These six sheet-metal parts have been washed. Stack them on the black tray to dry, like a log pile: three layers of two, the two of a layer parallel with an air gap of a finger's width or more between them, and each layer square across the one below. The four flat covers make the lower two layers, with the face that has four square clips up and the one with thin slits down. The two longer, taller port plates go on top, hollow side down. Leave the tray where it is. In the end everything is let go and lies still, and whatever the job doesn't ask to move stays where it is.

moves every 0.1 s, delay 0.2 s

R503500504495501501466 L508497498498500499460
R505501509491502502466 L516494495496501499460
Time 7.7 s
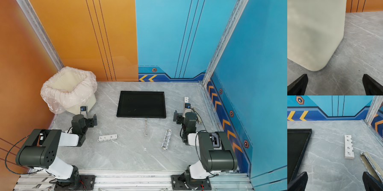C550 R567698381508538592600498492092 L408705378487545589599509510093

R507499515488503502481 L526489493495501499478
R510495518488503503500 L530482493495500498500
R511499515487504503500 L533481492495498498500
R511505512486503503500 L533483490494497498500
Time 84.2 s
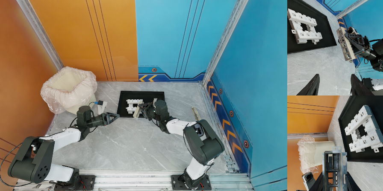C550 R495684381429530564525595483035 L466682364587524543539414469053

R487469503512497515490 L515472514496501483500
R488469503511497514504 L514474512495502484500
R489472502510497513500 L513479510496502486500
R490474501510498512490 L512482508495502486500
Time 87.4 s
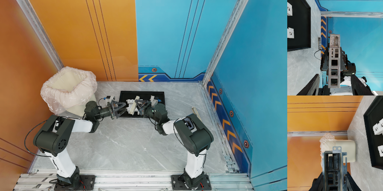C550 R489675384423502564501600497035 L476674374594501534500400502053

L522503504
R500501500500500500504 L520506506
L511507506
R500499500500500500490 L508506506
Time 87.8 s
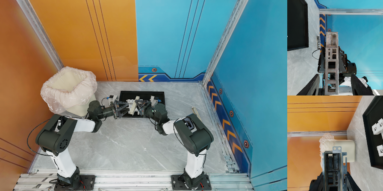C550 R489676384423503564501600497035 L481674374595501532500400501053

L507504506
R500499500500500500504 L509503505
L510504504
R500499500501500500490 L508505504
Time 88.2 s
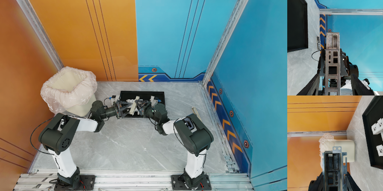C550 R489676384423504564501600496035 L485674375594500533500400501053

L507506504
R500499500500500500504 L507506504
L505506504
R500499500500500500490 L503507503
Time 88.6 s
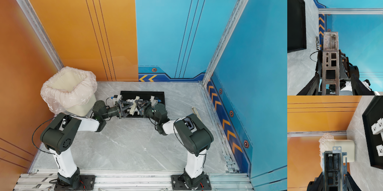C550 R489676384423504564501600496035 L487674375594500533500400500053

L500508503
R500499500500500500504 L500508503
L500508503
R500499500500500500490 L500508503
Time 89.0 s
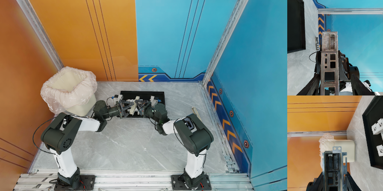C550 R489676384423503564501600496035 L488673375594500533500400500053

L500506502
R500499500501500500504 L500503502
hold
R500499500501500500490 L500500501500500500467
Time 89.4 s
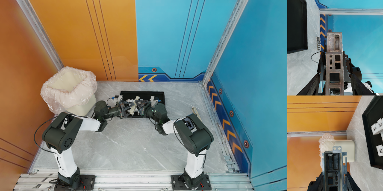C550 R489676384423504564502600496035 L488675375594501533501400501053

L499501500500500500467
R500499500501500500504 L499501500500500500482
L500500499500501499493
R500500500500500500490 L500500499500501499493
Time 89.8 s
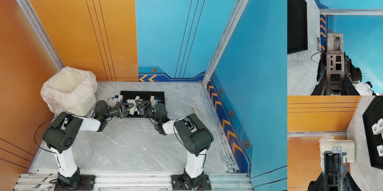C550 R489676384423503564501600496035 L488675376594501533501400501028

L500500499500501499493
R500500499500500500504
hold
R500500500500500500490
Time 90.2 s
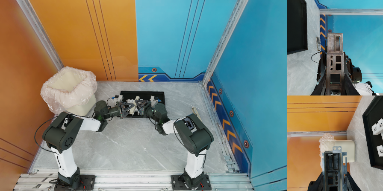C550 R489676384423503564502600497035 L488675376594501533500400501028

hold
R500500499500500500524
R500500499500500500525
R500500499500500500518
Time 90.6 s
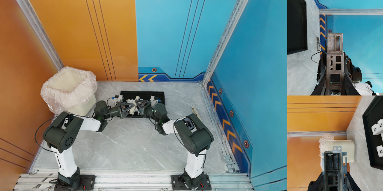C550 R489676384424504564502600497041 L488675376594501533500400501028

L500498499
L500497499
L500497499
R509500497 L492498501
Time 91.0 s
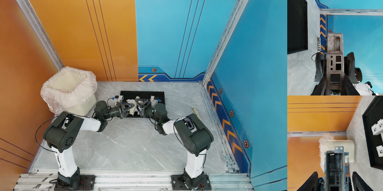C550 R489676384423504564502600497058 L488676376594501533500400502028

R518500495 L483498504
R530501491 L479500508502499506490
R538500490 L479502512503498512490
R544496491501499493500 L489503511503498518490
R544493491501497487500 L498499511505498521490
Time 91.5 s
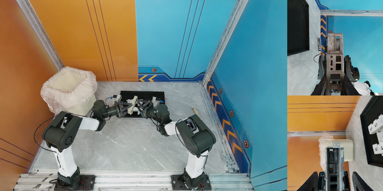C550 R496677382424505564502600496058 L484678378594505534504400503027

R537495491500496484500 L501500509505498519504
R536503491498495481500 L502507508503497520500
R536515493494494479500 L503514507501497521490
R540516495492494478500 L505512506501497522490
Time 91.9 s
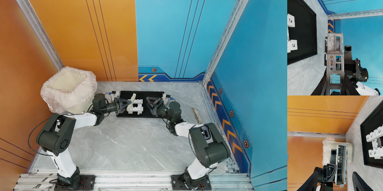C550 R509668381424507565511599503058 L483677382592518536520402498027

R529512495493495484500 L503506504502498516490
R528512492494494484500 L502506505502497517504
R531516491493494483500 L503508506502497518500
R539515492493494481500 L506506509503497520490
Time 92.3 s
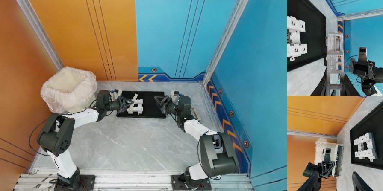C550 R521668381426520564528596501058 L485680384587532538535406498027

R532511494495496486500 L504505506503498515490
R529513490495494486500 L502514506501497517490
R531518488493493485500 L501522507499497519504
R539517489493493483500 L505522510500497521500
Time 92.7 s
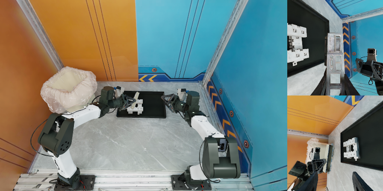C550 R533668382429532563542591501058 L488679387582541541547412495027

R531515491494495487500 L503516506501498516490
R529523489492494487500 L501517505501498517490
R530530487490493486500 L499518505500497519490
R538529490491494485500 L502517509501497521490
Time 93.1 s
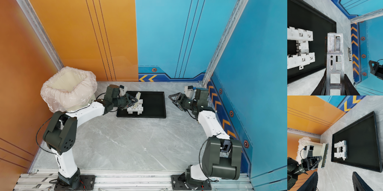C550 R544668382434542562556583503058 L491682390574551543559419495027

R530523490492495489500 L501514505501498517490
R529524488492495488500 L499515503500498517490
R531526488492495487500 L496518503500497519490
R540528490492495485500 L498517506500497521504
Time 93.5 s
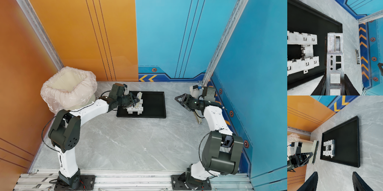C550 R555671382439552559567574504058 L493685392566560545569428494027

R532525490492497489500 L498514502500498517490
R530527488491496488500 L497514501500498517493
R531528487491496487500 L494515501500497519493
R539528489492496485500 L496515504501497521493
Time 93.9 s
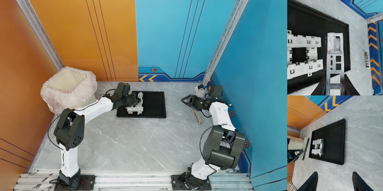C550 R567675382446561558577564505058 L495687394557568547578438495028

R531526489492497489500 L496513502500498517490
R530528488491497489500 L494513500500498518490
R530531488491496488500 L492514501500497520490
R537533490491497486500 L493513502500497522490
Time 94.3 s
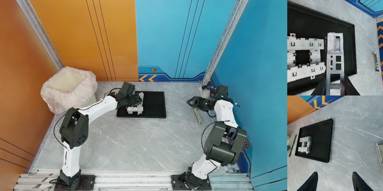C550 R576678382453568557585553507058 L497689395548573549585447495028

R539539489492497483500 L494513501501497524490
R534541488492497483500 L492514499500497525490
R526539489492496484500 L489514499500496524490
R520539490492497485500 L487514499499496524490
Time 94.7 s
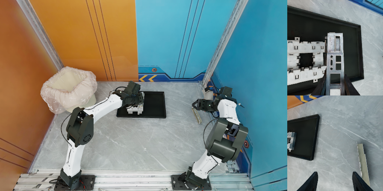C550 R588685382465576555593536509058 L499690398535578552592462496028

R516540489492498486500 L485513498499496523490
R512538488492498488500 L485512498499497521490
R510534489492499490500 L484511496499497520490
R507526490493499493500 L484510495499498517490
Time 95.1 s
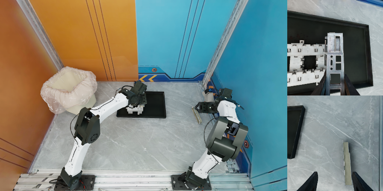C550 R594692382477581553597520512058 L500692399522581554597476497028

R505525491493499494500 L485508495499498516490
R503525490493499494500 L486508496499498516490
R502527489493499493500 L488507497499498517490
R502527489493499492500 L488508497499498517490
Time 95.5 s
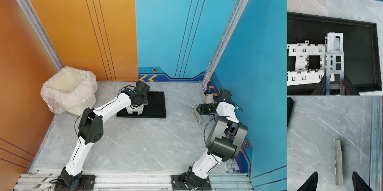C550 R597694382485583553599510513058 L499693400514582555599484499028

R502524489493499492500 L487509495499498518490
R502519490494499494500 L485509494498498515490
R501515490494500497500 L484507493498498513490
R500513490494501499500 L484506493498499511490
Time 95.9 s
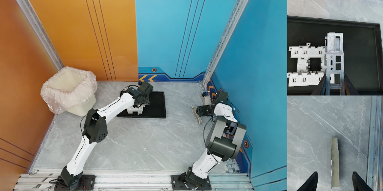C550 R598698382491585552599502514058 L500693400508582556600491499028

R498513489494501501500 L485504495498499510490
R497513489494500502500 L487504495499499509490
R496513489494500502500 L489504496499499507490
R496512489494500502500 L492504496499500505490
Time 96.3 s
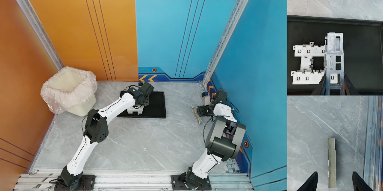C550 R599699382494585552599499514058 L498694400503583556600497500028

R496511490495501502500 L495504497499500503490
R497508492496500502500 L497504497
R498505495497500502500 L499503498
R499502498 L500501498
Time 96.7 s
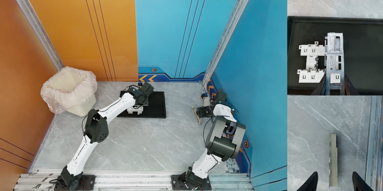C550 R598701380493587549599500514058 L496694399499583556600501501028

hold
hold
R501500502
R501499502
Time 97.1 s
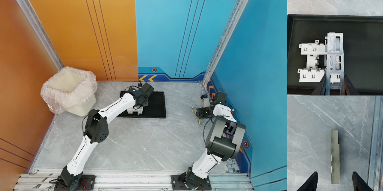C550 R597702379492588547599501514058 L496695399498583555600502501028

R501498503 L501498500
R500497503 L501498500
R500497503 L501498501
R500497502 L501497501
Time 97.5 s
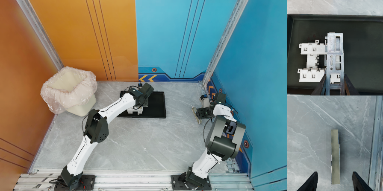C550 R597702379492588547599502514058 L496696399498584555600502501028

R501498502 L501497501
R500498501 L501497501
R500498501 L501497501
L501497501
L501497501
R499510502500499500485 L501506503501501499490
R499519504500499500485 L501514504502501500490
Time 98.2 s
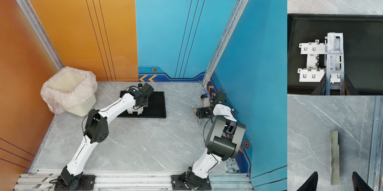C550 R598702379492588547599501514058 L496696399498584555600502501028

R499525505500499500492 L500518505503501500490
R499527503 L501513506504502499490
R497524501 L503505508505502498490
R497518502 L503497509506502498490
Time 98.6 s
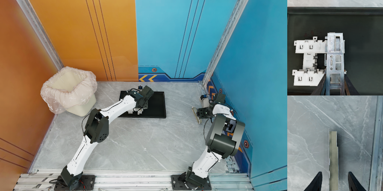C550 R598707380492588547599502514044 L495704398497584553600504500028

R497514502 L503494507505501498490
R498514501 L501496506504501499504
R498515500 L500499504
R497517499 L499501504502501500490
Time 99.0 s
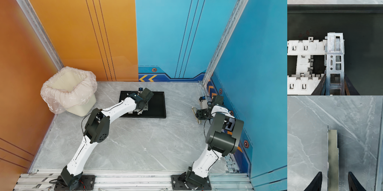C550 R598710381492588547599501515044 L497706400499583556600502499027

R497517499 L498503503
R497514498 L498503501
R497510498 L498502500
R497508498 L498503499
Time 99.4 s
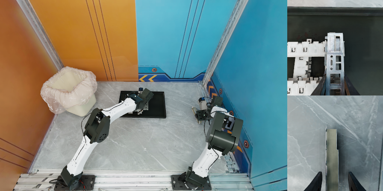C550 R598713381492588547599501515044 L497706401500581558600501499027

R497507497 L498503499
R496507497 L498502499
R496507496 L497502499
R497506497 L498503499
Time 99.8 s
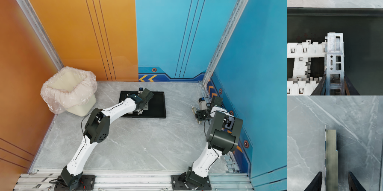C550 R598713382492587548599501515044 L497706401500581558600501499027

R499504498 L498503499
L498503498
L498502499
L498503498
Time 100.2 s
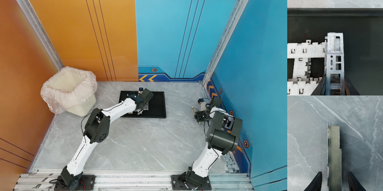C550 R597715381491588547599501515044 L497706401500581559600501498027

L498502499
L498502498
L498502498
R500500500500500500469 L498502499499500501524
R500500500500500500469 L498502499499499501524
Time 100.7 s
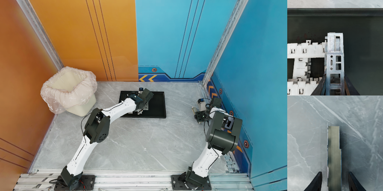C550 R597715381492588547599501515044 L497706401500581559600501498027

R500500500500500500482 L498501499499499500516
R500500500500500500492 L501499502
R500500500500500500492 L502498503
R500500500500500500492 L502498503
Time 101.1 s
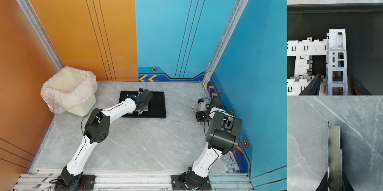C550 R597715381492588547599501515021 L496708400499582557600503498050

R500491500 L502489503
R500482500 L502480503
R500469500 L502468503
R500457500 L502460503
R492448501507493499490 L500456501
R484445501513486499490 L498456499499500500500
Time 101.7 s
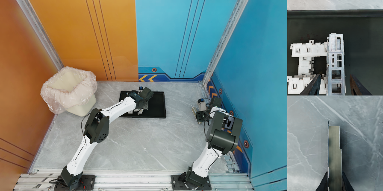C550 R597714380491589545599503515021 L497702400500582558600502498050

R470452498516481499490 L493466494496503499500
R459463496517478500490 L488479489492506499500
R462475495513481500490 L486497487490506500500
R460476499515481500490 L486490486492507499500
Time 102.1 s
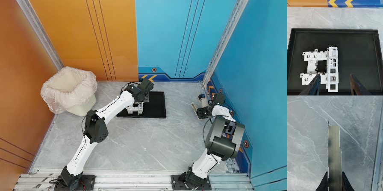C550 R591701380485583553596500527021 L497686401503581559600498497050

R461473502518481499490 L488481486495508496500
R466474503517483499490 L493477488497508495500
R464471503518482499490 L494477490498507495500
R462470505520481499490 L494480491498507495500
